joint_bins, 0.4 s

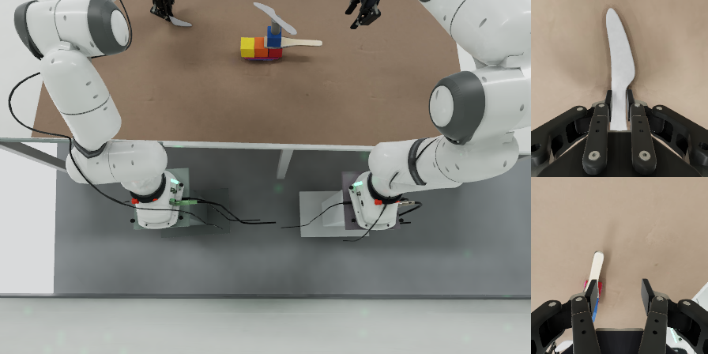R joints -9 -11 16 -123 22 110 76, 477 -260 229, -7 30 -95, -97 -24 0, 52. L joints 3 29 -9 -100 5 129 110, 661 392 17, -1 1 -100, -90 43 1, 20. Camera -216 12 1028, 22 -1 -97, 1 -100 1

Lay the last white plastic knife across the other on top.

128 128 128 128 128 128 128 151 120 108 128 123 123 114 83 0
